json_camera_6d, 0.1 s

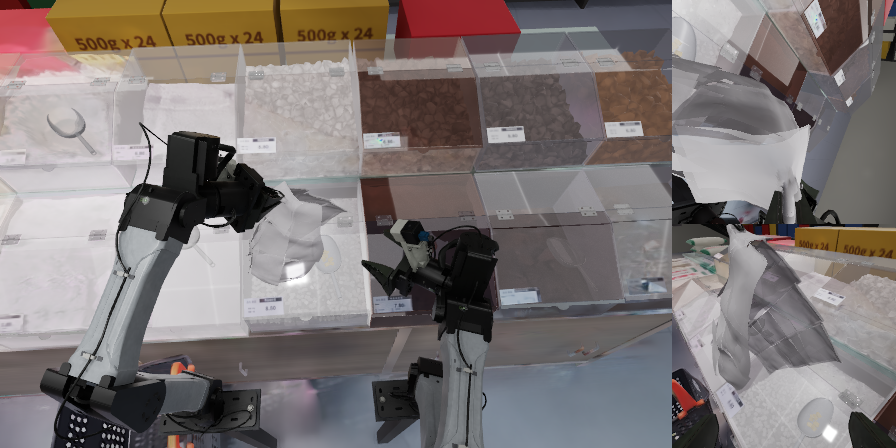R 82 48 756, -80 -37 46, 58 -68 45, 80. L -108 -50 717, 62 -9 78, 45 -78 -44, 8. Camera 1064, -1 -55 -84
{"right": {"position": [0.082, 0.048, 0.756], "rotation": [-0.150, -0.628, -0.763, 0.577, -0.682, 0.448], "gripper": 0.080}, "left": {"position": [-0.108, -0.050, 0.717], "rotation": [-0.646, -0.621, 0.444, 0.446, -0.779, -0.440], "gripper": 0.008}}

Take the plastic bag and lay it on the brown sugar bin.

{"right": {"position": [0.082, 0.048, 0.756], "rotation": [-0.149, -0.629, -0.763, 0.577, -0.682, 0.449], "gripper": 0.080}, "left": {"position": [-0.105, -0.047, 0.703], "rotation": [-0.627, -0.643, 0.441, 0.447, -0.760, -0.472], "gripper": 0.000}}
